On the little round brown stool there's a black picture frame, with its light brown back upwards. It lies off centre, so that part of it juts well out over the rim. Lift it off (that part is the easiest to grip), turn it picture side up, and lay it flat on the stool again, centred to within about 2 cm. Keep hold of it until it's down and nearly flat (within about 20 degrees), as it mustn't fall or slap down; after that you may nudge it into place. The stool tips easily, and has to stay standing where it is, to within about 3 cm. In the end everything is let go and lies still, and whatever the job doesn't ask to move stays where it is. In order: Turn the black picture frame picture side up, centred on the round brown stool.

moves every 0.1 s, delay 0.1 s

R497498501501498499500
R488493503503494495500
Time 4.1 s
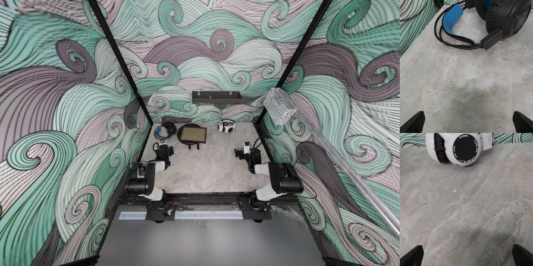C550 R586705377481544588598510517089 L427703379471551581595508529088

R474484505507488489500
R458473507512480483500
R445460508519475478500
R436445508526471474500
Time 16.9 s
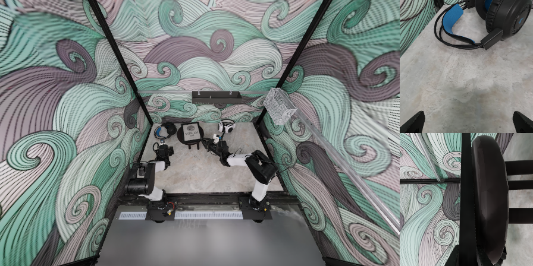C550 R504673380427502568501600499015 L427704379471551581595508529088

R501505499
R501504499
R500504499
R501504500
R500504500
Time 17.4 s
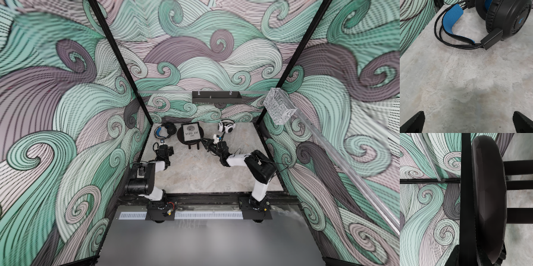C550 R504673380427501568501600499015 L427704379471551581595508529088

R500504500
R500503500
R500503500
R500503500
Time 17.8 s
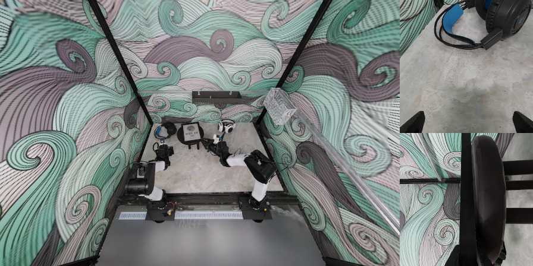C550 R504673380427501568500600500015 L427704379471551581595508529088

R500503500
R500503500
R500503500
R500503500
R500503500
R500503500
R500503500
R500503500
R500503500
R500503500
R500503500
R500503500
R500502500
R500502500
R500502500
R500502500499500500525
R500502500499500500525
R500502500499500499521
R500503500
R500503500
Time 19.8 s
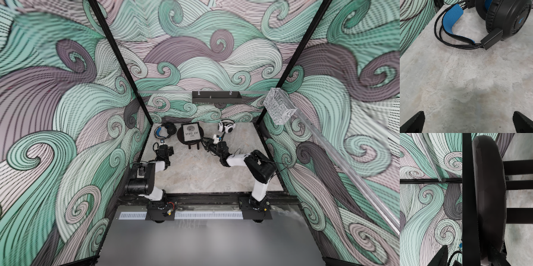C550 R504673380427500568500600499039 L427704379471551581595508529088

R500503500
R500503500
R505503496499500499522
R509503492499500499522
R515502486500500499512
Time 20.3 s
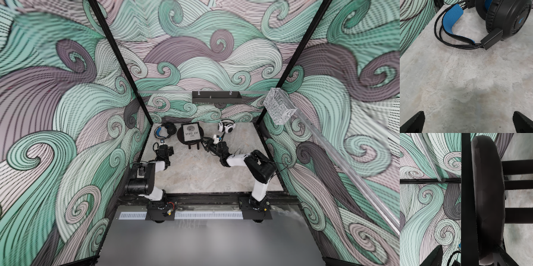C550 R504675379427502568501600498055 L427704379471551581595508529088

R517493483
R517482483504499503500
R515478487505500504500
R513480491505500503500
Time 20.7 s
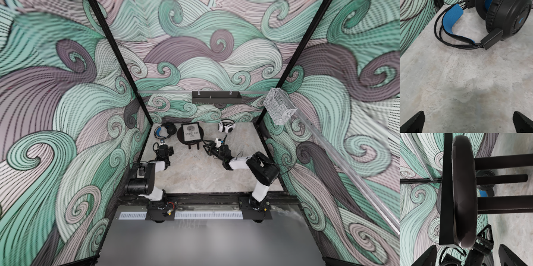C550 R509679374427506568504600495061 L427704379471551581595508529088

R511481492505500503500
R511481493504499503500
R510481493505499503500
R510481493505499503500
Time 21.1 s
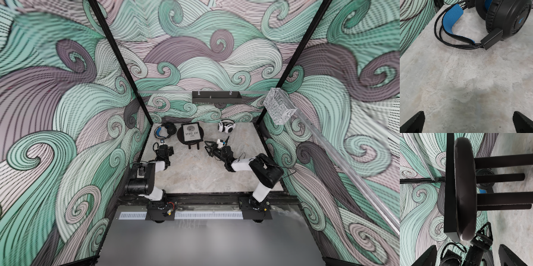C550 R512678371427506568504600495061 L427704379471551581595508529088

R509483493504499503500
R508483494504500503500
R506482496505500503500
R504483498505500503500
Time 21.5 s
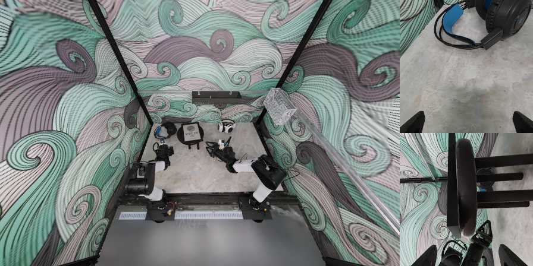C550 R514678370427506568504600495061 L427704379471551581595508529088

R503484499504500503500
R503484499504500503500
R503484499504500503500
R503486499504500503500
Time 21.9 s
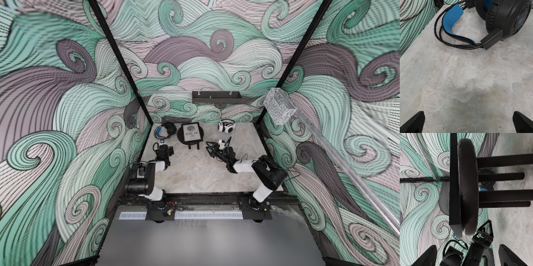C550 R514677369427505568503600496061 L427704379471551581595508529088

R502490500503500502500
R501496500
hold
hold
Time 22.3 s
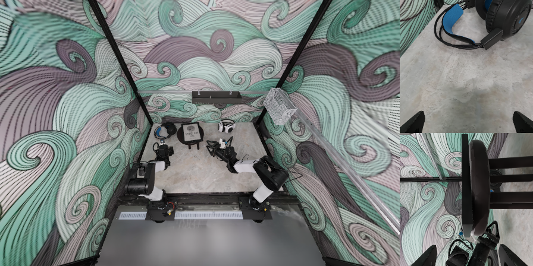C550 R515674369427501568500600499061 L427704379471551581595508529088

hold
hold
hold
hold
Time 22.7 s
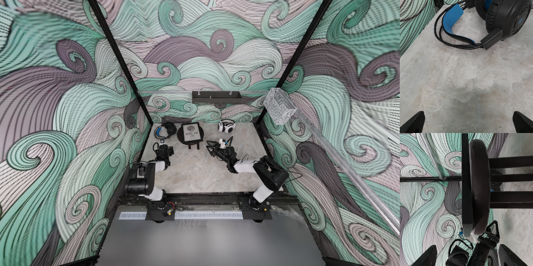C550 R514674369427501568500600499061 L427704379471551581595508529088

hold
hold
hold
hold
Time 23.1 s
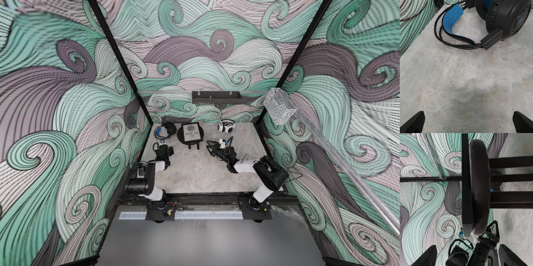C550 R514674369427501568500600499061 L427704379471551581595508529088

hold
hold
hold
hold
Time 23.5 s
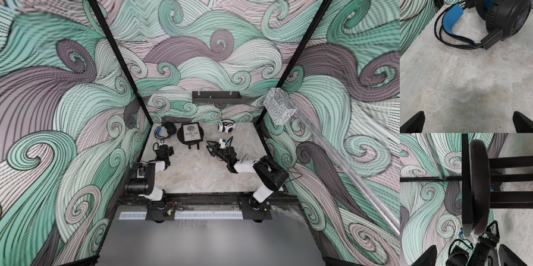C550 R514674369427501568500600499061 L427704379471551581595508529088

done
